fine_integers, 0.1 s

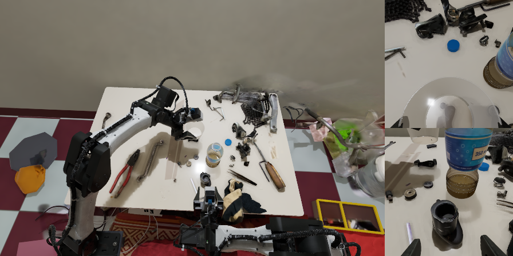R 181 -14 47, 96 -1 -28, 0 -100 2, 60. L 413 40 114, 1 -76 -65, -100 0 -2, 78. Camera 20 47 823, 49 0 -87, 1 -100 1
18127,-1401,4695,24979,89,18800,5956,41276,4040,11423,17052,-17254,8007,7824

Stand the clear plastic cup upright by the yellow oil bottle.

18128,-1400,4701,24984,78,18785,5858,40470,117,9426,16108,-17621,7234,7706
